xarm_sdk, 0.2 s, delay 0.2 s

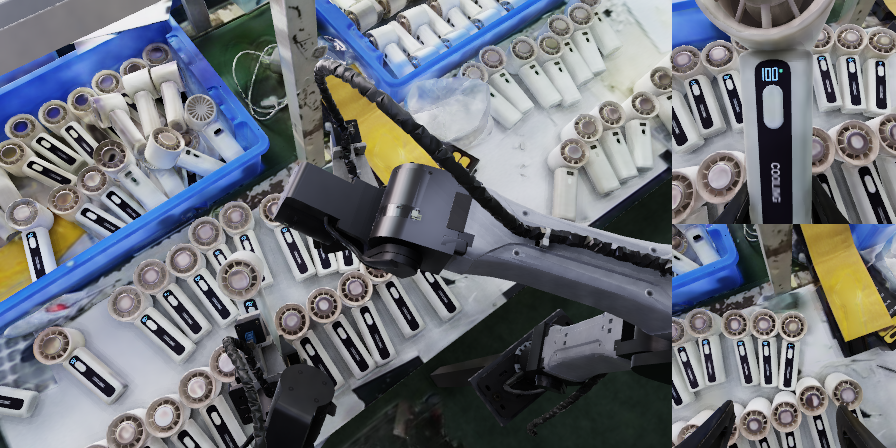R 332 -139 222, 51 -18 -84, -38 -93 -3, 73. L 252 53 128, 72 -20 -67, -28 -96 0, 39. Camera 150 1 761, 30 -20 -93, -56 -83 -1
right.set_servo_cartesian([332.3, -138.8, 222.2, -177.8, -32.7, -23.3])
right.set_gripper_position(669)
left.set_servo_cartesian([252.3, 52.6, 128.0, -179.8, -48.2, -16.2])
left.set_gripper_position(358)

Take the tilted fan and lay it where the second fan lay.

right.set_servo_cartesian([316.9, -191.4, 215.6, -179.8, -33.5, -9.1])
right.set_gripper_position(677)
left.set_servo_cartesian([274.4, 108.7, 122.4, -180.2, -44.2, -10.6])
left.set_gripper_position(223)
